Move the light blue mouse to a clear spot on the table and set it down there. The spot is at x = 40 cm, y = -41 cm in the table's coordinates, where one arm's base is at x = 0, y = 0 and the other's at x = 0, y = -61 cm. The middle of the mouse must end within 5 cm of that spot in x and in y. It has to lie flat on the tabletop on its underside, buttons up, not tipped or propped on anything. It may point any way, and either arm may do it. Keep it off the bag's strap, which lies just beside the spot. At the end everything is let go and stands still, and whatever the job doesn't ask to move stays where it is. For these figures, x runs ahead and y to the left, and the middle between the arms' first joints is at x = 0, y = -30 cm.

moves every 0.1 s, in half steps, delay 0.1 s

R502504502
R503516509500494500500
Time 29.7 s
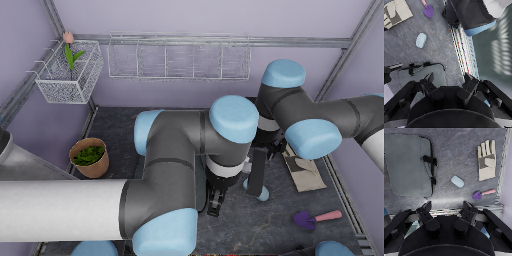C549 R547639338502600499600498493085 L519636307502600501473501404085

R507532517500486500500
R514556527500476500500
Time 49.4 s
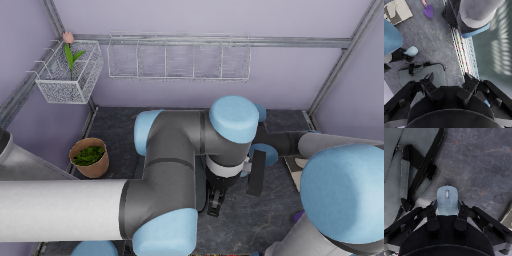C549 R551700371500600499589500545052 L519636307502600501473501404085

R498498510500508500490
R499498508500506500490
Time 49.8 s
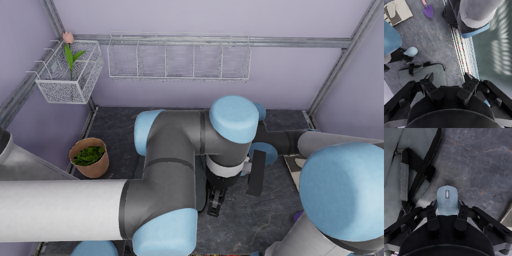C549 R550700372500600499591500542052 L519636307502600501473501404085

hold
hold
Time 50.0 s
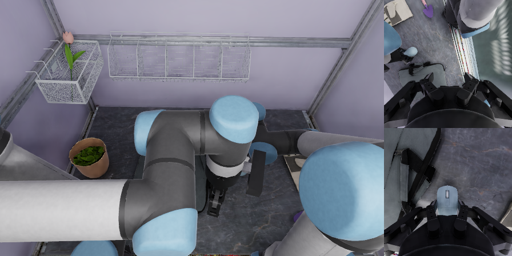C549 R550700372500600499591500542052 L519636307502600501473501404085

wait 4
R500506500
R500514500
R500518500
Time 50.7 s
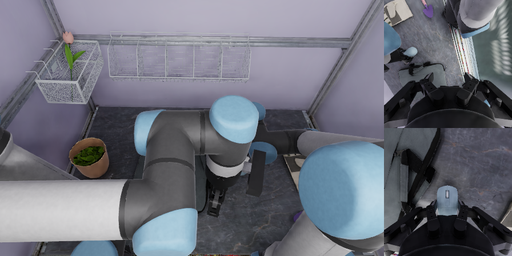C549 R550701373500600499591500542052 L519636307502600501473501404085

R500522500
R500522498
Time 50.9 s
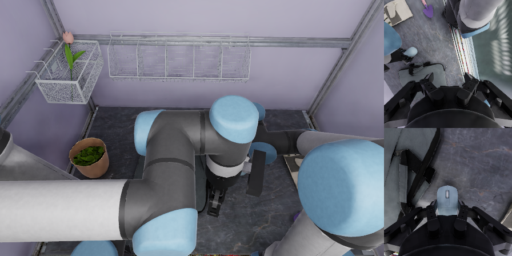C549 R550701373500600500591500542052 L519636307502600501473501404085

R501522496
R501522496
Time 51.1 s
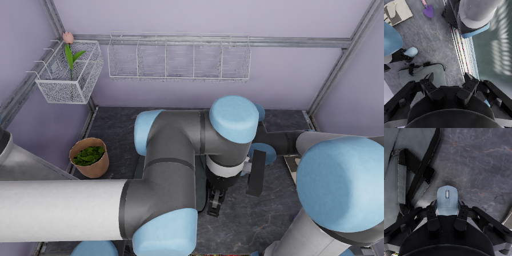C549 R550702373500600500591500542052 L519636307502600501473501404085

R501518496
R501516496
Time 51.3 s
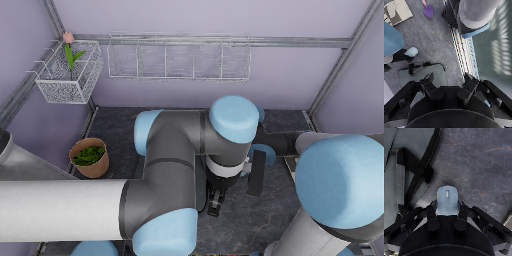C549 R550704373500600500591500542052 L519636307502600501473501404085

R501516496
R501514496
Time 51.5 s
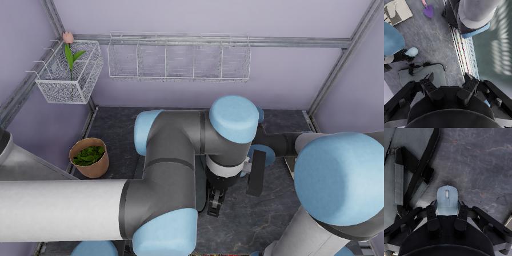C549 R550704373500600500591500542052 L519636307502600501473501404085

R501514496
R501514496
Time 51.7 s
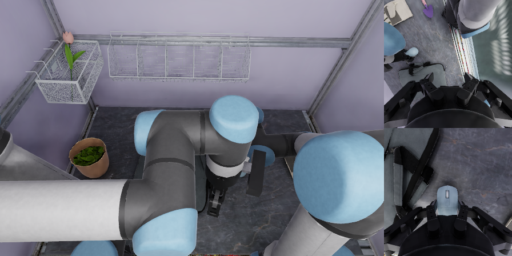C549 R550705373500600500591500542052 L519636307502600501473501404085

R501514494
R501512494
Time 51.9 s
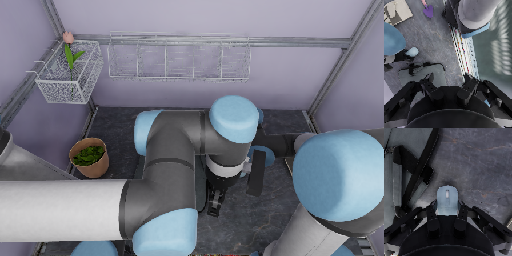C549 R550706373500600500591500542052 L519636307502600501473501404085

R501512494
R501512496
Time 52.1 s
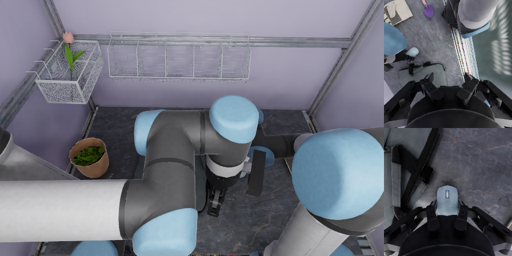C549 R550706373500600500591500542052 L519636307502600501473501404085

R501512496
R501512496
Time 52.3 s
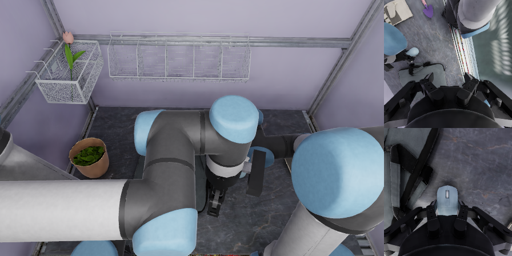C549 R550707373500600500591500542052 L519636307502600501473501404085

R501512496
R501512494
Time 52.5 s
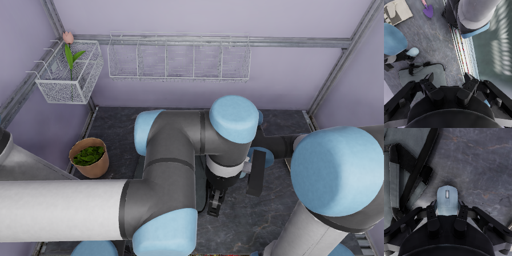C549 R550707373500600500591500542052 L519636307502600501473501404085

R501510494
R501510494
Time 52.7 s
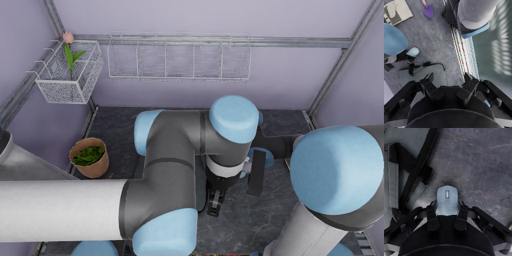C549 R550708373500600500591500542052 L519636307502600501473501404085

R501508496
R501506496
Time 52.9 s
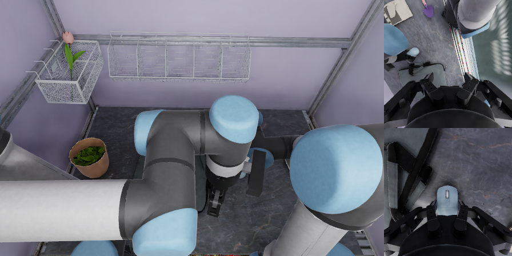C549 R550708373500600500591500542052 L519636307502600501473501404085

R501504496
R501504496
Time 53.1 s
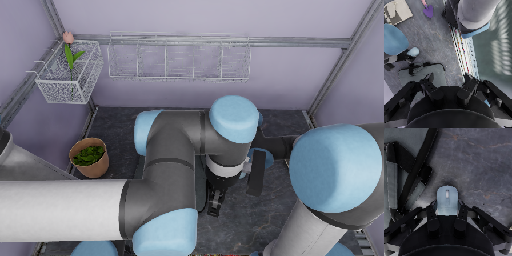C549 R550709373500600500591500542052 L519636307502600501473501404085

R501504496
R501502496
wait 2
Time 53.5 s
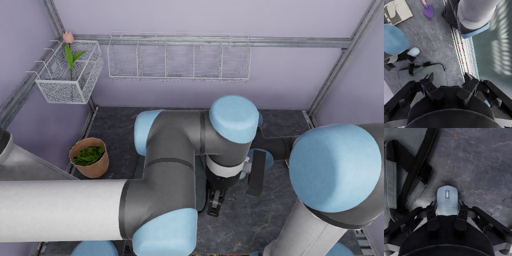C549 R550709373500600499591500542052 L519636307502600501473501404085

hold
hold
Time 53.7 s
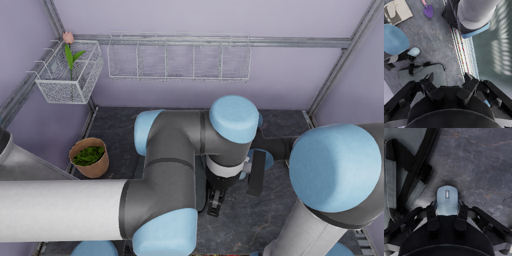C549 R550709373500600499591500542052 L519636307502600501473501404085

hold
R500498502502500500516
R500498502502500500516
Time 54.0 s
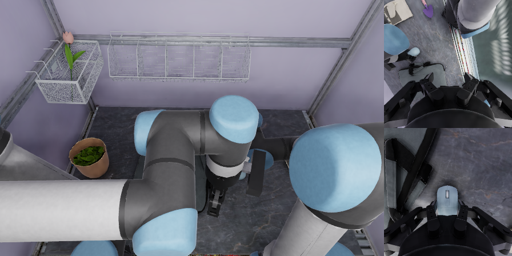C549 R550709373500600499591500542052 L519636307502600501473501404085

R500498502502500500516
R500498500500500500516
